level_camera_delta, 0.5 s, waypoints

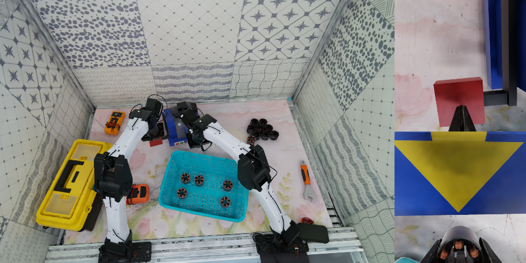R -7 916 551, -5 96 29, 96 -3 28, 43. L -209 881 562, -6 96 29, 98 1 19, 2. Camera 995, -1 83 56, 100 1 0

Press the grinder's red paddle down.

R499493502502500501489 L500500500500500500499
